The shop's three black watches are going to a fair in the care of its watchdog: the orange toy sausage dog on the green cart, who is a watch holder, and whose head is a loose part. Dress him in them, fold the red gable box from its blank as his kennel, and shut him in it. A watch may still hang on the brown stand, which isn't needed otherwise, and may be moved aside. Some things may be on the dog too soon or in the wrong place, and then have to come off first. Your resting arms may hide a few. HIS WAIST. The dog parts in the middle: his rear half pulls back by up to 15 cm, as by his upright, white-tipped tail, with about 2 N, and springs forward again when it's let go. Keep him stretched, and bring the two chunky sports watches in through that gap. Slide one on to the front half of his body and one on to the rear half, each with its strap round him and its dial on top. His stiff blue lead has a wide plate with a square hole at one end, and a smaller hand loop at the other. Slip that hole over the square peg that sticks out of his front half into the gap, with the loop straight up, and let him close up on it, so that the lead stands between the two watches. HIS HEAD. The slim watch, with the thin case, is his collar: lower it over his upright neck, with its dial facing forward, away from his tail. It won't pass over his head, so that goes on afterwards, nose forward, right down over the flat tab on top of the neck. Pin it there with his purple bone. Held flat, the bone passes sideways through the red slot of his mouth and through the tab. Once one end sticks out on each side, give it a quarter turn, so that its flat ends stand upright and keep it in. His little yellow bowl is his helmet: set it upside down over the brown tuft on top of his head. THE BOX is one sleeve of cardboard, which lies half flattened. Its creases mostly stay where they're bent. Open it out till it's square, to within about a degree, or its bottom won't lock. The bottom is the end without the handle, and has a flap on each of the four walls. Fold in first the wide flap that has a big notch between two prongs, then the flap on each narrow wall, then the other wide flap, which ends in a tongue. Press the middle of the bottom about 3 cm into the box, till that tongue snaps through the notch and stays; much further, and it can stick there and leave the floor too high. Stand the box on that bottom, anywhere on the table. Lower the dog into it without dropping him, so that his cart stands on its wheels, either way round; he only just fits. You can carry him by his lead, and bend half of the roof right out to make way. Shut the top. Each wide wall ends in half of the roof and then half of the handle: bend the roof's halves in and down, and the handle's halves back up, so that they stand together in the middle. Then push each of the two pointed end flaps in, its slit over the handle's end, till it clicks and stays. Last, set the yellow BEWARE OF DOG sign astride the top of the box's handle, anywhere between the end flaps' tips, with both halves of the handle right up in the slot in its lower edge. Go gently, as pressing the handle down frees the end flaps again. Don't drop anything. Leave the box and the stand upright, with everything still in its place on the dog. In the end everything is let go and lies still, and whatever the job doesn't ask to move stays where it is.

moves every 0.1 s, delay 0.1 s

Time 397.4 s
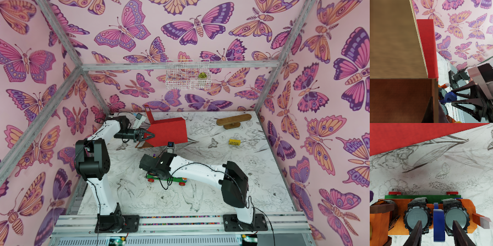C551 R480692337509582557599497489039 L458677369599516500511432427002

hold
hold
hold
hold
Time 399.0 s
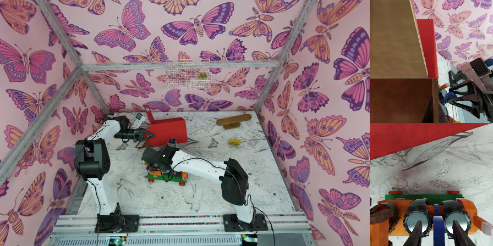C551 R481693340506587549599499489039 L458677369599516500511432427002

R498501499
R498501499
R498501499
R498501499
R498500499
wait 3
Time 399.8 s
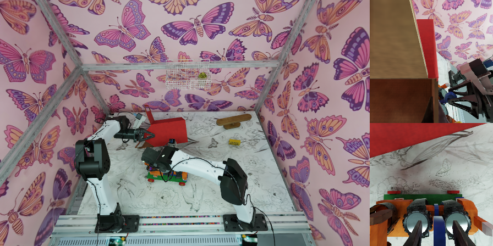C551 R481693340507587549599498489039 L458677369599516500511432427002

hold
hold
hold
hold
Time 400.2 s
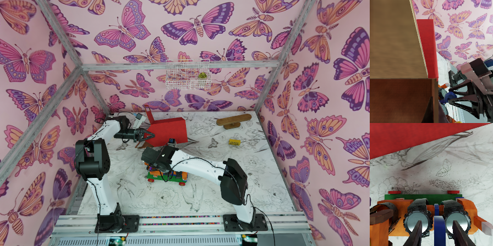C551 R481693340507587549599498489039 L458677369599516500511432427002

R500501500500500500460
R500501500500500500460
R500500500500500500483
R500501500500500500489
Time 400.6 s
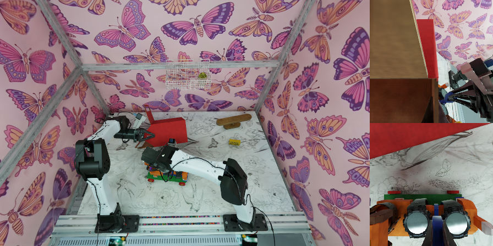C551 R481693340507587549599498489012 L458677369599516500511432427002

R499500500500500500489
R499501500500500500489
hold
hold
hold
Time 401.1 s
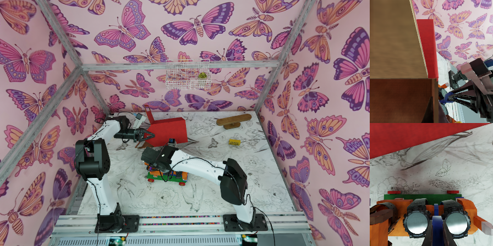C551 R481693340508587549599498489012 L458677369599516500511432427002

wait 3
R500498497505500500490
R501495494510500499490
R501483495510500499490
R501472496507501500490
R502461498504501502490
R501452499504501502490
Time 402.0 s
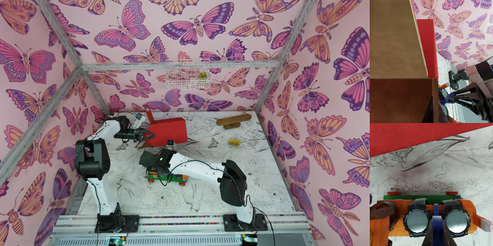C551 R480692338510585552599494489012 L458677369599516500511432427002

R502447501506501503490
R503446504507501504490
R505456506508502504490
R505466506508502504490
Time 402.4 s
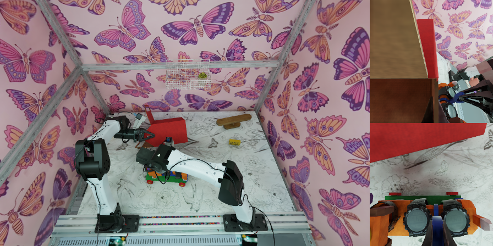C551 R479683337510586550599495490012 L458677369599516500511432427002

R505473506508502503490
R505474506508502503490
R503474507508502504490
R502472507509502505490
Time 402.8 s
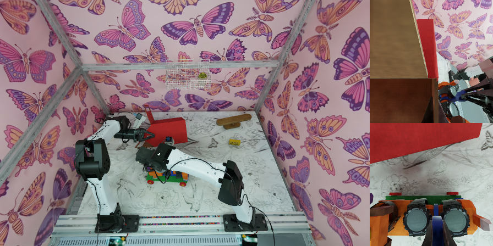C551 R480684336512586549599492490012 L458677369599516500511432427002

R501471508509502506490
R500471508509502506490
R500471508509502506490
R507470514506500505490 L500491500
R515469519504498504490 L500482500
R532467531497493501490 L491477500506500506498
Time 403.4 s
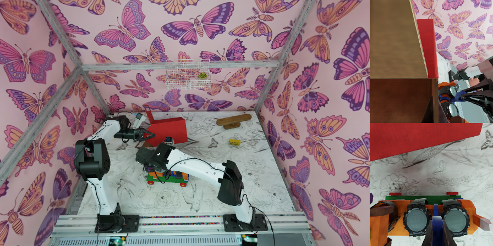C551 R481685336512587547599491491012 L458675370599516500511433427002

R548463543492489499490 L481477497511500512498
R565457550488481501490 L466489492519502521498
R575449550487474504490 L456500487524504528498
R577442542489466510490 L456507477526510534498
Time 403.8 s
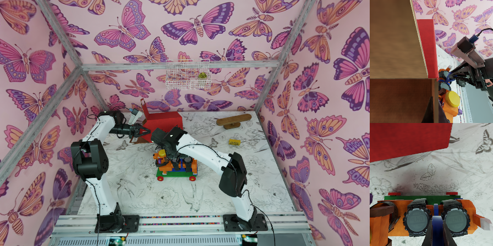C551 R498686353512595529599487500012 L449672372595530504520446418002

R573440535491461514490 L459508470527515538498
R566441529497456519490 L468505464525522540498
R560443527503453523490 L472505461523526541498
R558446525511453524490 L479505461519528541498
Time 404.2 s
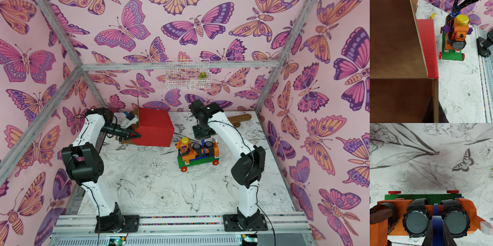C551 R526678370494598516596502527012 L437675365579561502522476405002

R556444526519454525490 L485506461516529541498
R550446523526457523490 L495504460513531541498
R544449523530460522490 L502503459511532541498
R531456520530465518490 L510501455510531541498
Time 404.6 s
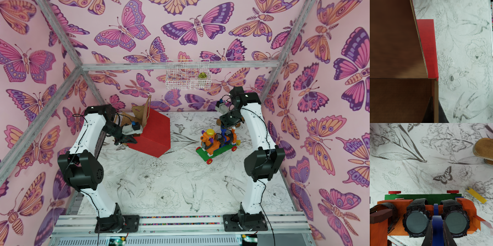C551 R553669379471593523582512556012 L437677355550586495497496400002

R522459519529470516490 L514501451509529541498
R508460514527475514490 L522500445512526540498
R498458509524480514490 L527498443515523539498
R488459504520485512490 L533496443522518533498
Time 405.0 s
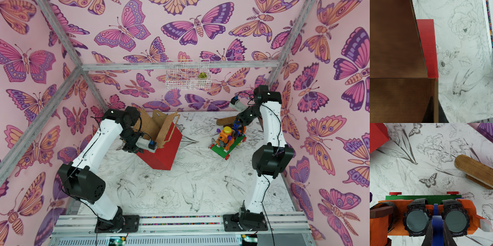C551 R567668384461587528569507572012 L449677338514599493461498408002

R482459502517489512490 L536494448529514525498
R480461501515492511490 L531495455530508515498
R480462501514494511490 L528494464531503506498
R481463502513495511490 L519502480521498505498
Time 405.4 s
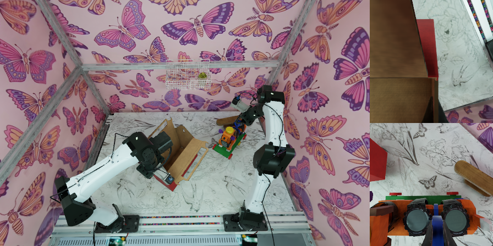C551 R566667384457586529564506576012 L465676315496599513437508423002

R482463502513496510490 L511510491511495507498
R482463502513496510490 L503517503502492510498
R482463502513496510490 L498523506495493513498
R483463502513496510490 L497520506496496510498
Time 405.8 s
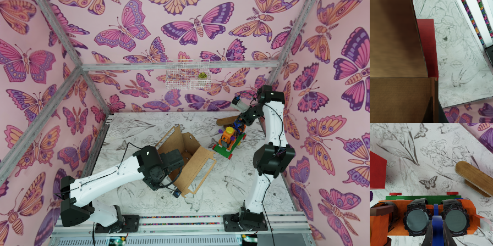C551 R566667384457586529564506577012 L469681312488598515437504422002

R483463502513496510490 L495515505497497507498
R482463502513496510490 L495510503500498503498
R482463503513496510490 L495512503502499502498
R482463503513496510490 L494511503502499503498
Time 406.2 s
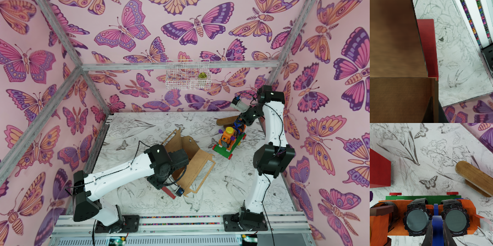C551 R566667384457586528564506577012 L469685312483598510439498421002

R483463503513496510490 L495508504503499502498
R483464503513496510490 L495504504503499502498
R482464503513496510490 L495503503503499502498
R482464503513496510490 L494503503503499502498
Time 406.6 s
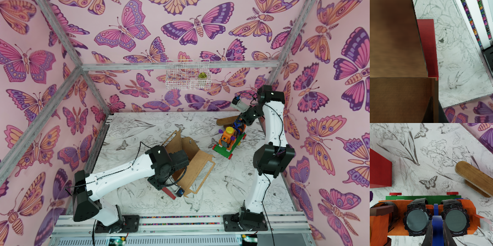C551 R566667384457586528564506577012 L469686312483598510439498421002

R482464503513496510490 L494503503503499502498
R483464502513496510490 L494503503503499503498
R482464502513496510490 L493502503503499503498
R482464503513496510490 L493502503503499503498
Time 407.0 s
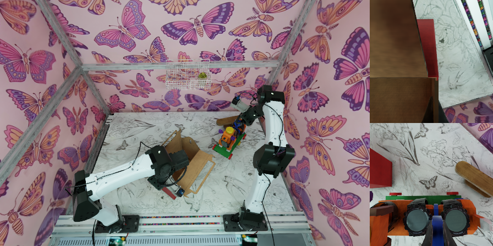C551 R566667384457586528564506577012 L469687312484598510439498421002

R482464503513497510490 L493502503503499503498
R483464503513497510490 L493502503503499503498
R483464502513497510490 L493502503503499503498
R483464502513497510490 L494502502502499503498
R483464503513497510490 L494501501
R483464503513496510490 L495500500
R483464503513496510490 L496500499
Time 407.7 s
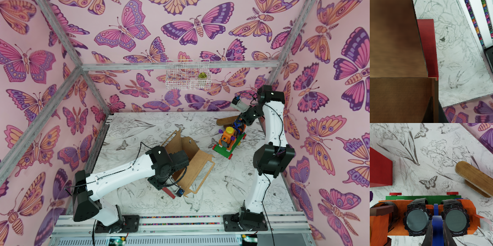C551 R566667384457586528563506577012 L469687313483598511439498421002

R482464503513496510490 L496500499
R482464502513497510490 L496500499
R482464502513497510490 L496500499
R483464503513497510490 L496500499
R483464502513497510490 L496500499
R483464503513497510490 L496500499
R483464503513496510490 L497500499
R483464503513496510490 L497500499
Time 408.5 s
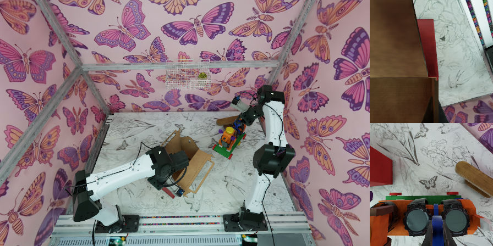C551 R566667384457586528563506577012 L468687313482598512439498420002

R483464502513497510490 L498499499
R482464502513497510490 L498499499
R482464503513497510490 L498499499500500500538
R482464503513497510490 L498499499500500500538
R483464503513497510490 L498499499500500500526
R483464503513497510490 L498499499
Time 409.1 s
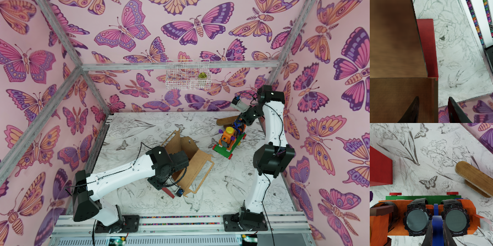C551 R566667384457586528563506577012 L468687313481598512440498420039

R483464502513497510490 L498499499
R483464502513497510490 L499499499
R483464503513497510490 L499498499
R483464503513496510490 L499489500502501498500
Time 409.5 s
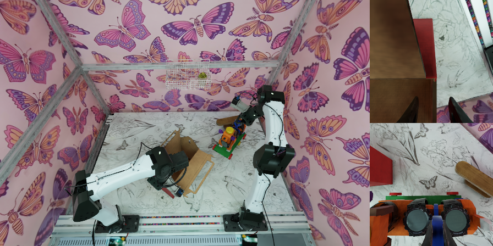C551 R566667384457586528563506577012 L468688313481597512440498420039

R483464503513496510490 L500479500505501496500
R483464502513497510490 L500466500511501491500
R482464502513497510490 L501454500516501487500
R482464502513497510490 L499449500520500484500
R482464503513497510490 L497449500521498483500
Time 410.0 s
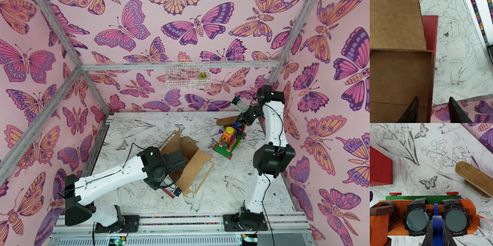C551 R566667384457586528563506577012 L466675312493596526440517421039

R483464503513497510490 L476462499516489485500
R483464502513497510490 L456472497511480486500
R483464503513497510490 L440486495506470486500
R483464503513496510490 L431496495502462487500
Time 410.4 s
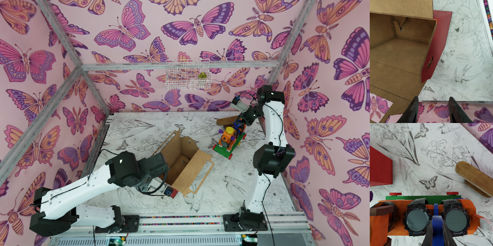C551 R566667384457586528563506577012 L455667311502593536456533416039

R483464502513497510490 L441503498500459486500
R483464502513497510490 L453507500499457485500
R482464503513497510490 L469510504499458483500
R482464503513497510490 L477511507500458482500
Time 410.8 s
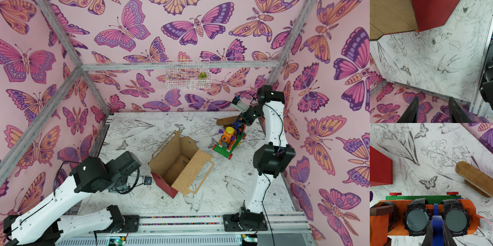C551 R566667384457586528563506577012 L434669310496593536502536407039

R483464503513497510490 L483510511501459481500
R483464502513497510490 L487508514503459480500
R483464502513497510490 L488507517505459480500
R483464503513497510490 L488507518507459480500
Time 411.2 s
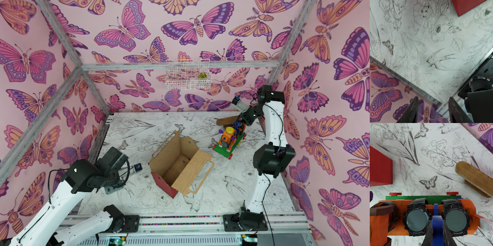C551 R566667384457586528563506577012 L425673311493594533549532419039

R483464503513497510490 L486506519509459480500
R483464503513497510490 L485505520510459480500
R483464502513496510490 L483503523512459481500
R483464502513496510490 L482502525512459482500
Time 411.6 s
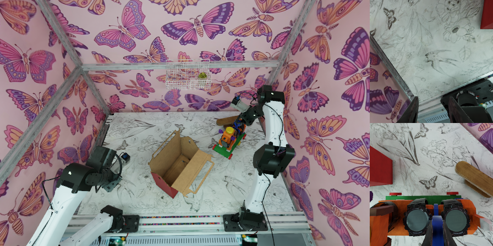C551 R566667384457586528563506577012 L417677314492594534585525453039

R483465502513497510490 L478500531514460482500
R484465502512497509490 L473499537515460483500
R484466502512497509490 L464498546516462485500
R485466501512497509490 L458497554517464487500
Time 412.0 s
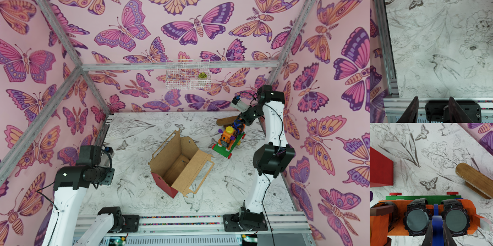C551 R566667384456585529563506577012 L407679319488592537599513499039

R485466501512497509490 L458496555516471490500
R485466501512497509490 L461494553516478493500
R484466501512497509490 L470491545515486496500
R485466501512497508490 L476486538515490499500
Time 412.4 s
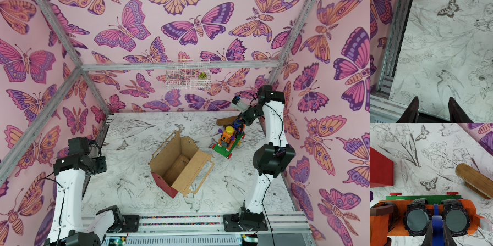C551 R566667384456585529563506577012 L394683330486592536595503530039

R484466501512497508490 L486483530513495500500
R485466501512497508490 L491483524511498501500
R485466501512497508490 L494484519510500502500
R486467501512497508490 L495486517509500502500
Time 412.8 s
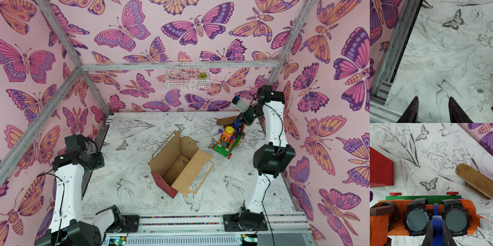C551 R566667384456585529563506577012 L392682334485591540594500535039

R486466501512497508490 L495486516508501502500
R486466501512497508490 L496487515508501502500
R486466501512497508490 L496487514507501502500
R486466501512497508490 L496487514507501502500
R485466501512497508490 L496487514507501502500
R485466501512497508490 L496487514507501502500
R485466501512497508490 L496487514507501502500
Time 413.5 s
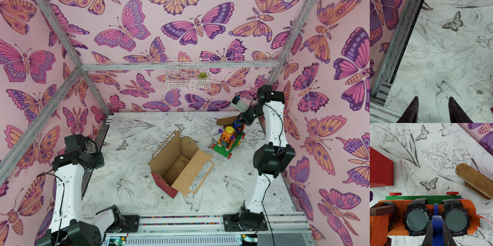C551 R566667384456585529563506577012 L392682335485590541594500535039

R486466501512497509490 L496488513507501502500
R486466501512497508490 L497492510505501501500
R486467501511497508490 L498497505
R487468501511498507490 L499498503
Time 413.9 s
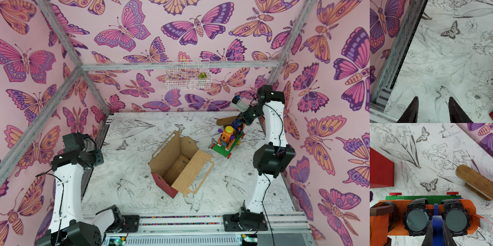C551 R565666385455584530563506578012 L391679337484588545594499535039

R487469500510498507490 L499498502
R487472499509498507490 L499499502
R488472499509498507490 L499499502
R488472499509498507490 L499499502
R488472499509498507490 L499499502
R487472499509498507490 L499499501
R488472499509498507490
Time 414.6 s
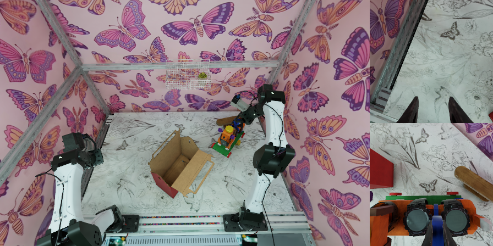C551 R565665385455584531563506578012 L391679338484588546594499535039

R488473499509498507490
R489473499509498506490
R489473499509498506490
R490474499509498506490
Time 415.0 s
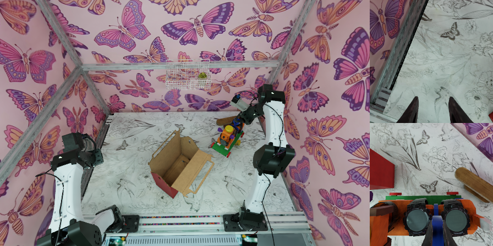C551 R565665385454583531562506578012 L391679338484587546594499535039

R490474499509498506490
R494469493509502506490
R499465487509507506490
R505459477509513506490
